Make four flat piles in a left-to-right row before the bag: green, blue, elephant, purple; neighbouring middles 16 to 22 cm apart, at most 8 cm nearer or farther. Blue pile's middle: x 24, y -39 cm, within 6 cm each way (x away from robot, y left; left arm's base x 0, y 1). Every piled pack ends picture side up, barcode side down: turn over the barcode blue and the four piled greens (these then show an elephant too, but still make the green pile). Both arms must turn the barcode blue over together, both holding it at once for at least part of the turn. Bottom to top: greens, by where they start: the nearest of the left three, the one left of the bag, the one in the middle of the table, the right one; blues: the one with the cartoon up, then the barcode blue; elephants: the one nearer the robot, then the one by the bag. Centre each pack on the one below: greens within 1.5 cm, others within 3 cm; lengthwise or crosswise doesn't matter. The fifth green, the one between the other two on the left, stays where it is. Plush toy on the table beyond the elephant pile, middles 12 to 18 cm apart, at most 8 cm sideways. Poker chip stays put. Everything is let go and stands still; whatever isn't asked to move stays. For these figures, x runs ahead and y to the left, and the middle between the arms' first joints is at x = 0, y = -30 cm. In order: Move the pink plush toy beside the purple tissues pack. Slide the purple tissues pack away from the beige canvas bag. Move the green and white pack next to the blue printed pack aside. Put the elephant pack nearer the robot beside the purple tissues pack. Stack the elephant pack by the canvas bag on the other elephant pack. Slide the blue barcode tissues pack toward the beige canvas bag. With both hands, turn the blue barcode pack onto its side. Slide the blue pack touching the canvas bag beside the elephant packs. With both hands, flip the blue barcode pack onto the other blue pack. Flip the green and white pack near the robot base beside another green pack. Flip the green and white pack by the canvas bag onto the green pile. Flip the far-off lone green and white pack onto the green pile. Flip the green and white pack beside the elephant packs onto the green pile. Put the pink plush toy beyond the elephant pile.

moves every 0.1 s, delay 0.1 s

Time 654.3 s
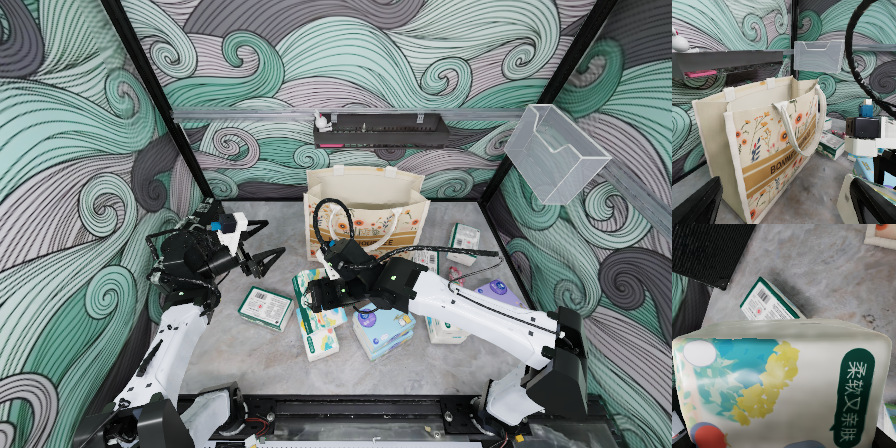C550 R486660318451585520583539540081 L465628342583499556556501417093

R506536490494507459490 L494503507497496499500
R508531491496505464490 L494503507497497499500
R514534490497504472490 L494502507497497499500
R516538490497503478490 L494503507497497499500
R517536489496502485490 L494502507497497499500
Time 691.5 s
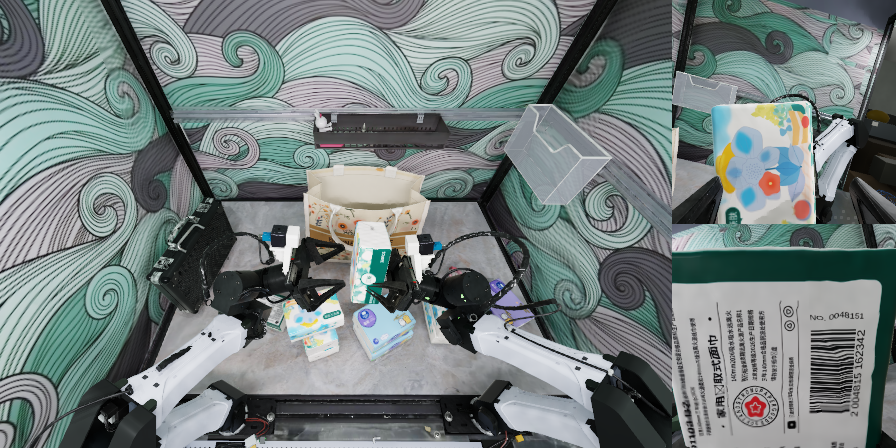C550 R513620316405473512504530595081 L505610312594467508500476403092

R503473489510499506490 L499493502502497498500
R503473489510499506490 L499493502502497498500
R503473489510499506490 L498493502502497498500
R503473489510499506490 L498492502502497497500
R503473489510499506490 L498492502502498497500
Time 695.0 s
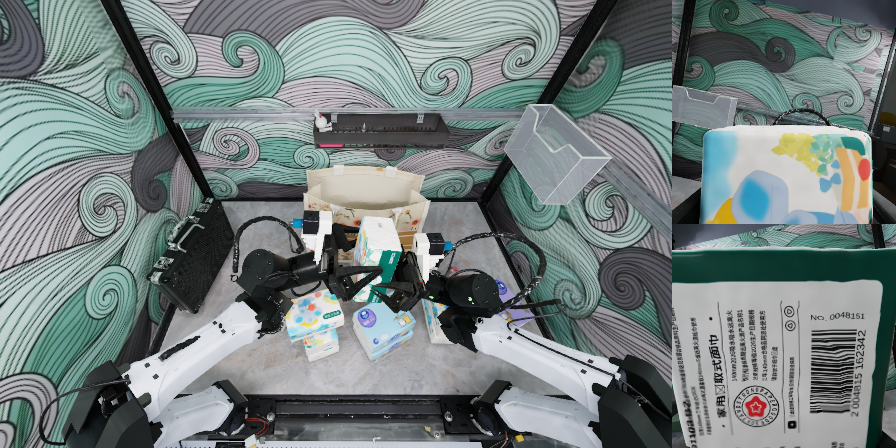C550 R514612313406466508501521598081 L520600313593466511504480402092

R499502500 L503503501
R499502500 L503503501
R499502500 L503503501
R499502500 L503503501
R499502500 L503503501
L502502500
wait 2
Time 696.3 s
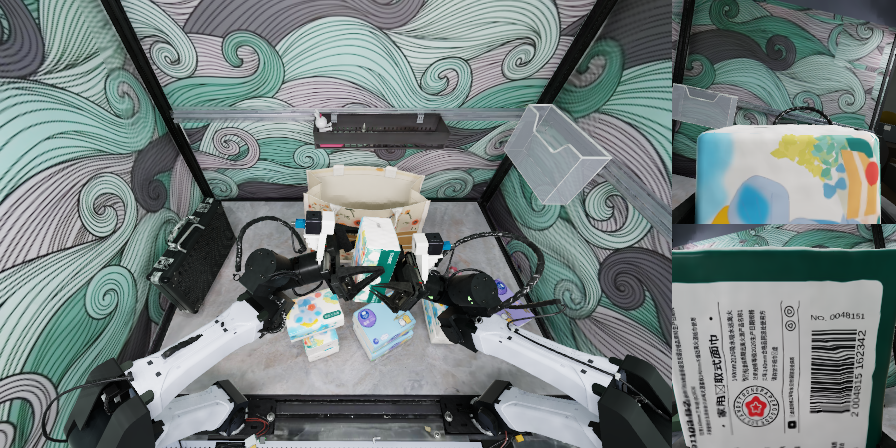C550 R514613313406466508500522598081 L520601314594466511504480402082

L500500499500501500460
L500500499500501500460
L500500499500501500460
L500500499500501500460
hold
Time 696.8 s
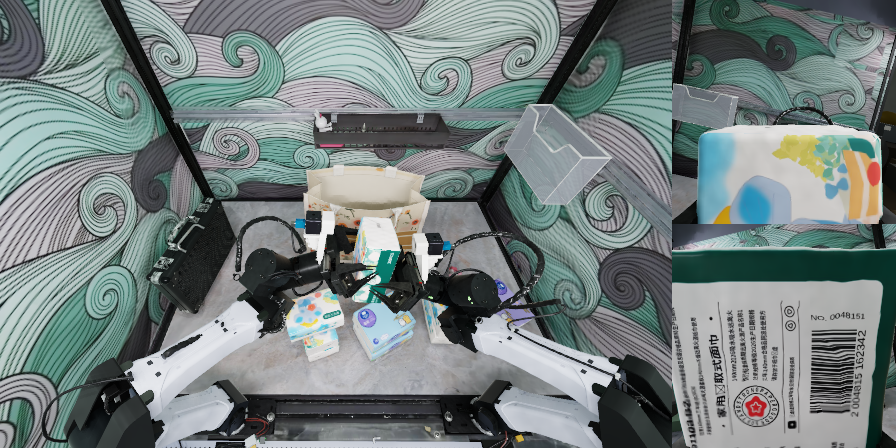C550 R514613313406466508501522598081 L520601314594466511504480402081

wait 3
R500501500500500500514
R500500500500500500514
R500500500500500500513
hold
L499497500
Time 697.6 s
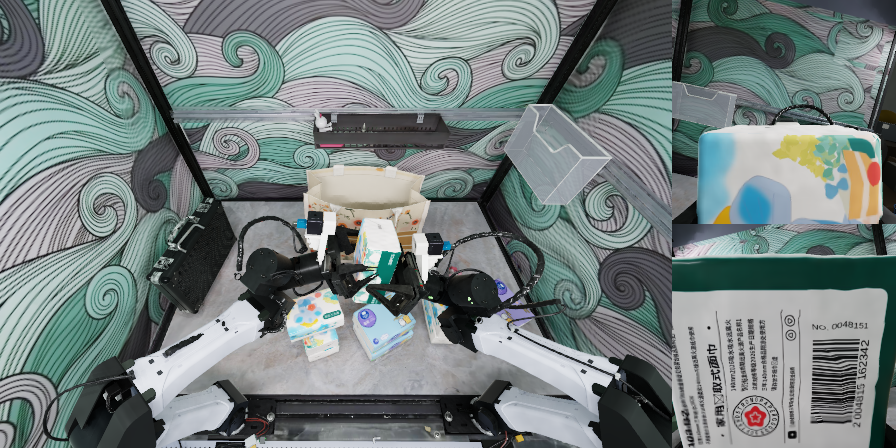C550 R514613313406466508501522598094 L521602314594467510503480402081

L499497500
R500501500 L498497500
R501501500 L498497500
R509504500 L491500499
R517507499 L485502498
R526511498500501499500 L478505497
R531515496 L472508496501499500490
R529516498496502497500 L476510495499497502490
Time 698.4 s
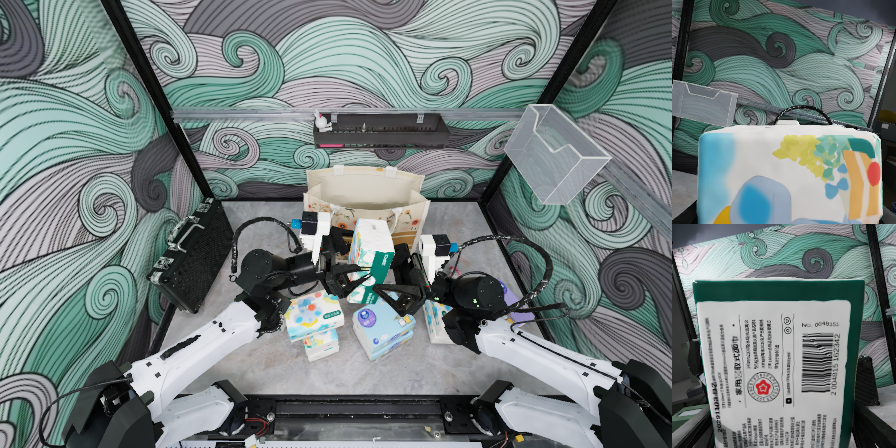C550 R520614313407466511503522598094 L516603314594468510504479402081

R525517502493504496500 L482511494498495504490
R525523509487509492500 L487517496495492510490
R527531516482514489500 L488526501492488515490
R533544526474520485500 L487537507490484522490
R538555534469525481500 L487546512488481528490
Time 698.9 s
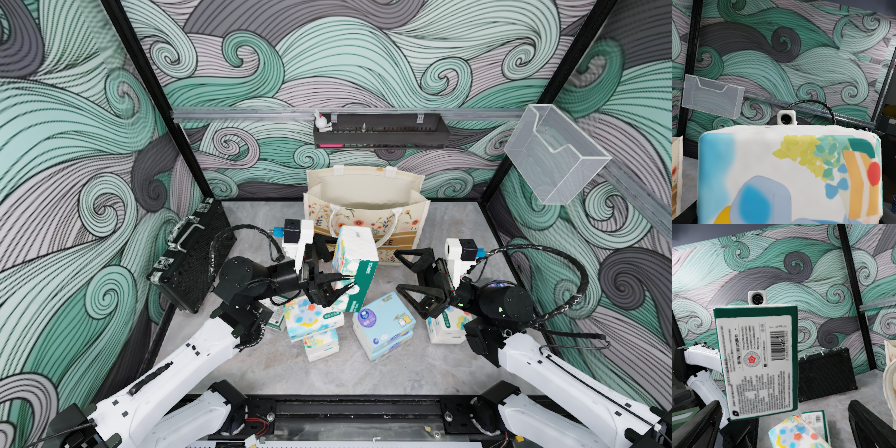C550 R532616315408472526517529594094 L510605310596477518512477403081

R545568542462530476500 L485552514488480536490
R550576544458532472500 L483554513489481542490
R555578544455533467500 L479558510490485548490
R560579541453532464500 L477565506490489553490
R564585537450528461500 L475569502490496557490
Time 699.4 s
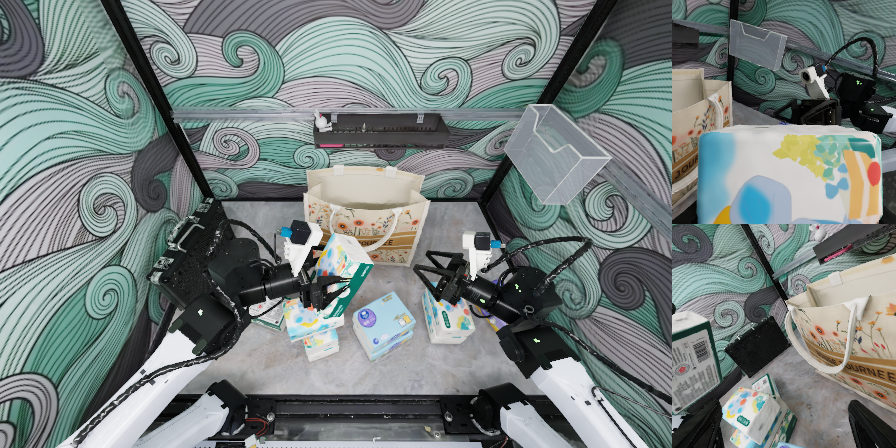C550 R552632332426515565563549560094 L504616315590520538542480412081

R568590532447525459500 L474570497489502558490
R568587524446519459500 L473567494489507556490
R568578517447514460500 L471561490490511552490
R565567511449508463500 L470550486491513545490
R563558508451504467500 L472540486492514538490
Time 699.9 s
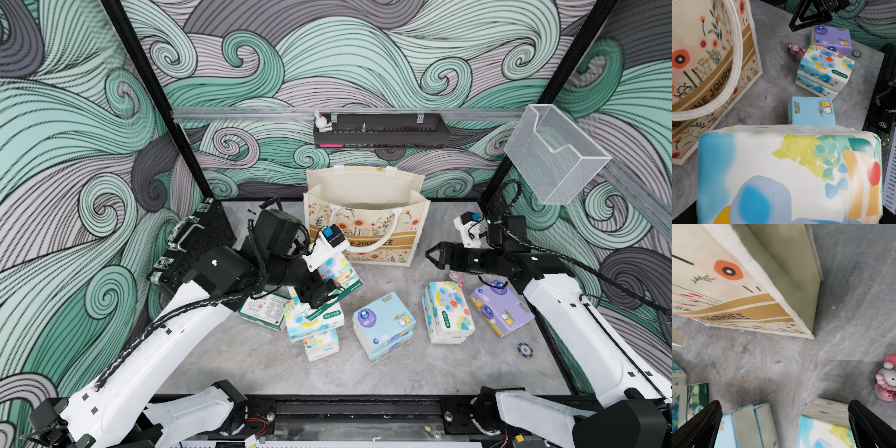C550 R576660351470582548595530508094 L499636317561574527545495411081

R557551503453500473500 L477541486494512529490
R553545498455498477500 L481543487495510522490
R544537492460496483500 L485539489496507514490
R537530488464495488500 L489535491497505509490
R526528482471495492500 L493523494498504505490
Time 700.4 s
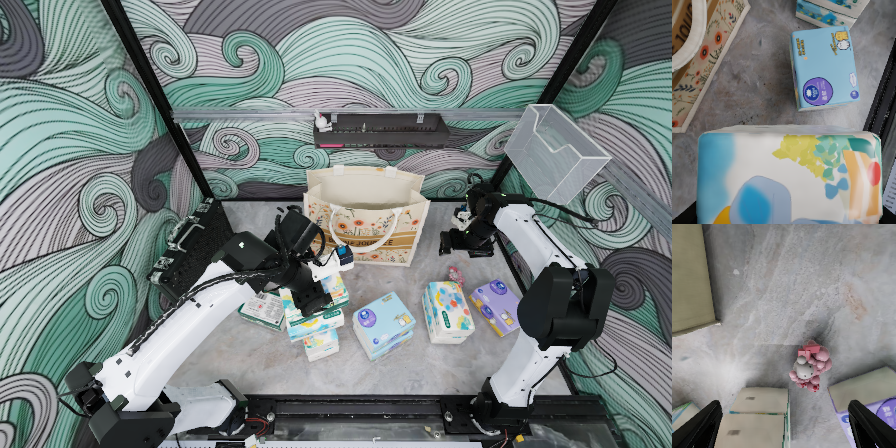C550 R594676362497600505600503499094 L494649314543589516537499407081

R519529478476496495500 L496512497500503503490
R511526476482497498500 L497504498
R507521480487498500500 L497504497
R503515484491499501500 L496504496
R503513485492500501500 L496504496
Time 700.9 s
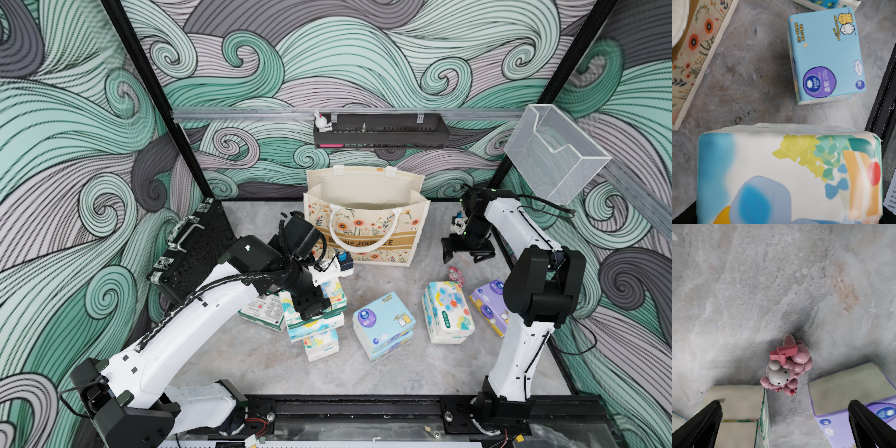C550 R598683360503600491600497502094 L494651314542589516535500406081

R502511486492500502500 L496505496
R502509487493500502500 L496505496
R502509487493500502500 L496504496
R502509487493500502500 L496505496
R502509487493500502500 L496505496
R502509487493500502500 L496505496
R501508489493500502500 L496505496
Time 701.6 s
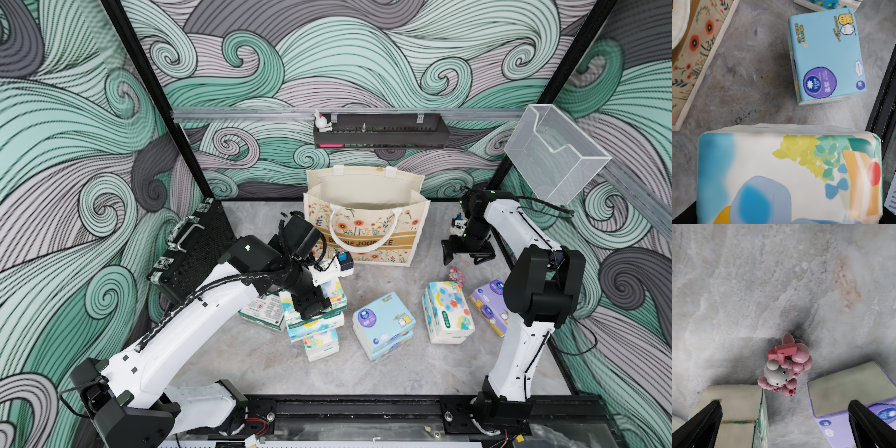C550 R599684358503599489600497502094 L494651314542589516535500406081

R500506491494500502500 L496505495
R498505493496500501500 L496504496
R498502495 L497502496
R498501496 L497501497
R499500497 L497501497
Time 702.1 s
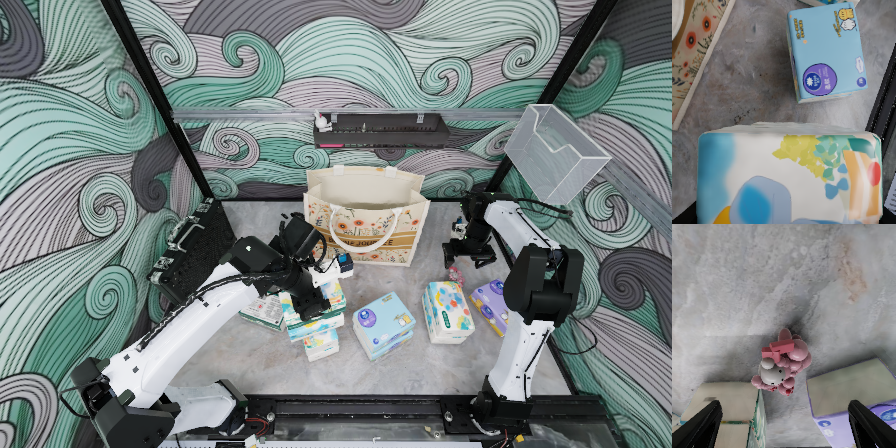C550 R599686357503599486600498502094 L493652314542590515534500406081

R498500497 L497501497
R498500497 L498501497
R498500497 L497501497
R499500497 L498500497
R498500497 L498501497
R499500497 L498501497
R499500497 L498501497
R499500497 L498501498
R499500497 L498501498
R499500497 L498500498
R499500497 L498501498
R499500498 L498501498
L498501498
L498500498
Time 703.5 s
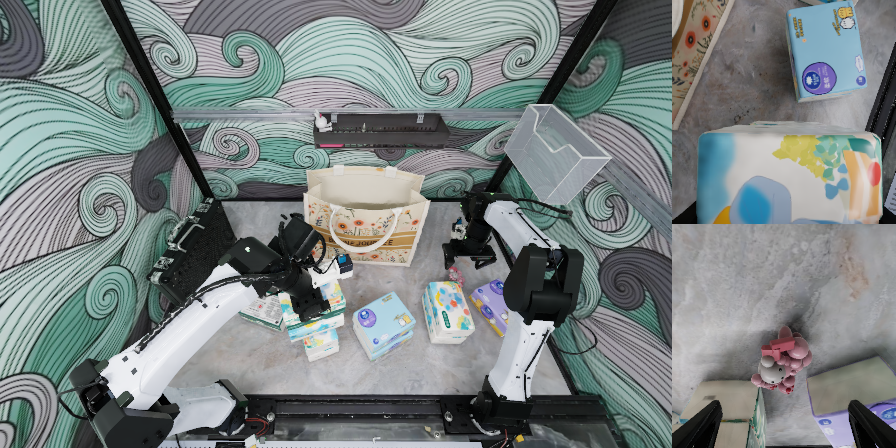C550 R599686356503599485600498502094 L493652314542590515534500406081

L499500498
L499500498
R499502500 L499504498
R499504500 L499507498
R499508499 L499512497
R500510500 L501514498
R500513502 L502513500
R500514504 L503510501
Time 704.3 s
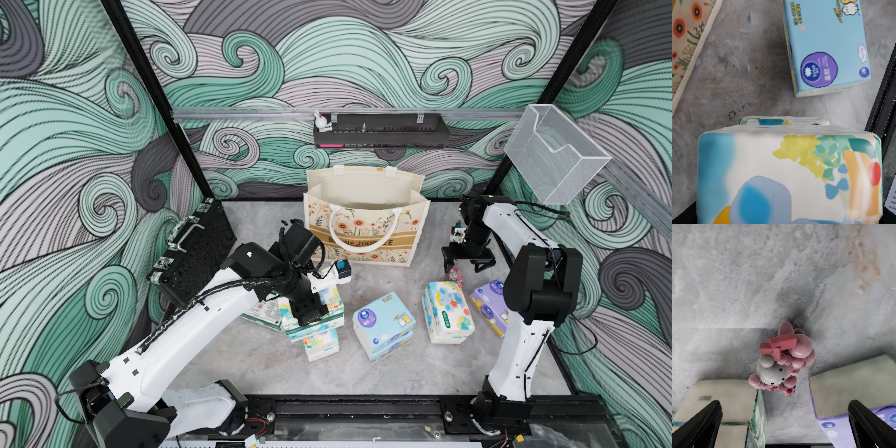C550 R599689354503598482600498502094 L492657312540591514534499406081

R500520504503500500500 L504504502
R500524504504500500500 L503501501
R500528504504500500500 L503500501501499499514
R500528506505500500500 L502500500500499499513
R500522508505500500500 L502500500500499499512
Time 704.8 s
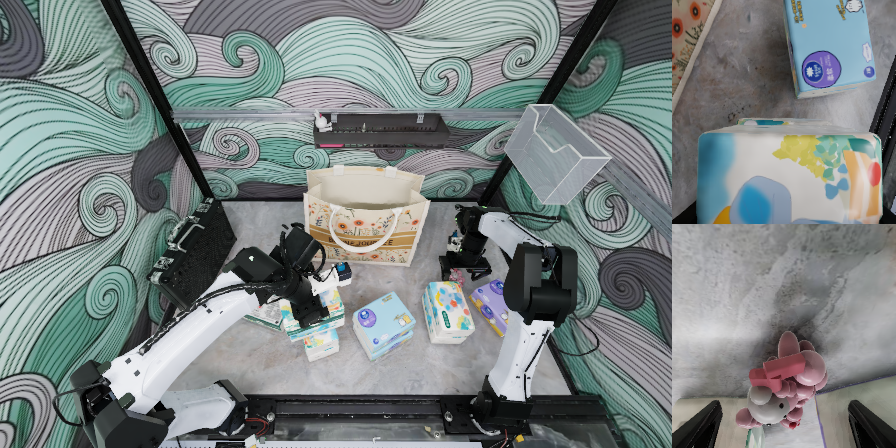C550 R599699351502598480600498502094 L493658313541590515534501406092

R501517510505500500500
R500510510505500500460 L499499499
R500507508504500500460 L498497498
R500505506503500500460 L491481496
R500503505502500500460 L484466493
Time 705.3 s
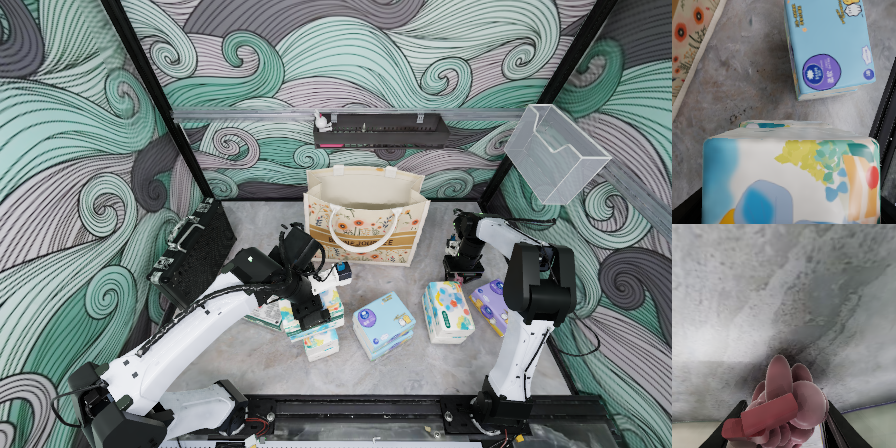C550 R599702352503598483600498502052 L492657312541590516534501406092

R500503505502500500460 L480454492
R500503505502500500460 L478454489
R500503505502500500460 L477470495496495501500
R500503505502500500460 L477486502494490502500
R500502504502500500460 L467499519494477502500
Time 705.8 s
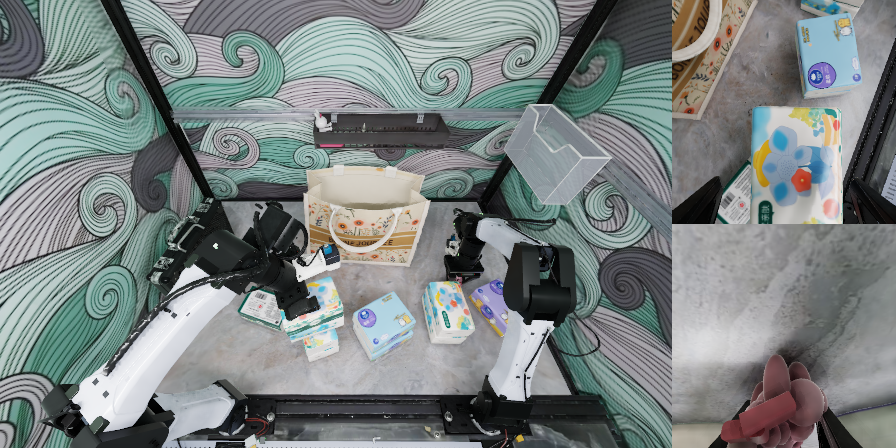C550 R599702352503599483600498502047 L485641314542588522539504408092

R500502504 L458504533495467501500
R500489504 L443513544497455500500
R500476504 L433521548498448499500
R500455504 L425534543500445498500
R500437504 L423539538502445497500
